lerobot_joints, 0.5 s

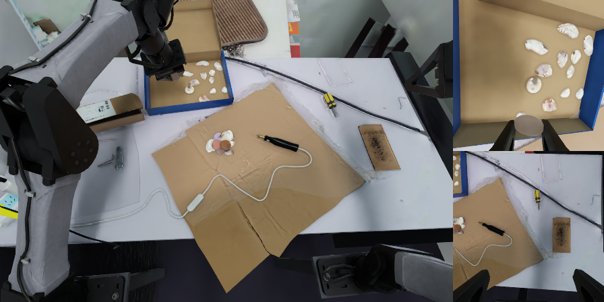R joints -13 77 99 -84 -6 -11, 276 -351 316, 47 2 -88, 1 -100 -2, 92. L joints -21 143 140 -66 3 -35, 524 102 99, 30 -17 -94, 19 -96 23, 29. Camera 61 7 564, 42 -6 -90, -7 -100 3
{"right_j1.pos": -12.7, "right_j2.pos": 76.6, "right_j3.pos": 98.7, "right_j4.pos": -84.2, "right_j5.pos": -6.1, "right_j6.pos": -11.5, "right_grip.pos": 100, "left_j1.pos": -20.8, "left_j2.pos": 143.1, "left_j3.pos": 139.8, "left_j4.pos": -66.3, "left_j5.pos": 3.2, "left_j6.pos": -34.7, "left_grip.pos": 32}

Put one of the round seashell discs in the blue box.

{"right_j1.pos": -12.7, "right_j2.pos": 76.6, "right_j3.pos": 98.7, "right_j4.pos": -84.2, "right_j5.pos": -6.1, "right_j6.pos": -11.5, "right_grip.pos": 100, "left_j1.pos": -19.2, "left_j2.pos": 146.5, "left_j3.pos": 135.4, "left_j4.pos": -54.2, "left_j5.pos": 1.0, "left_j6.pos": -14.9, "left_grip.pos": 29}
